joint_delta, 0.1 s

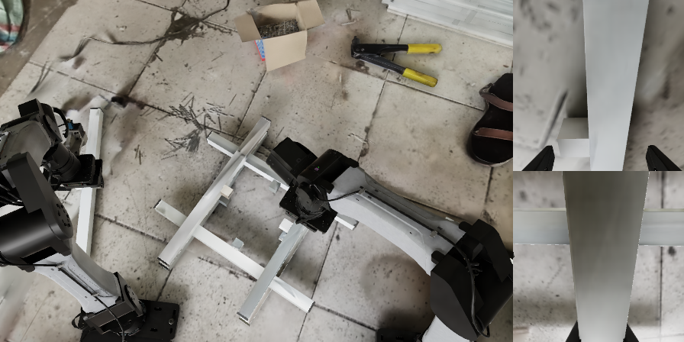R joints 49 107 81 -62 0 75, 231 -34 87, 2 3 -100, -45 -89 -3, 24. L joints 32 107 68 -53 0 21, 268 468 30, -3 -2 -100, 18 -98 2, 73. Camera -21 38 921, 38 4 -92, 11 -99 0

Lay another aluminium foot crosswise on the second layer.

R496522488518497501476 L497510489547493496501
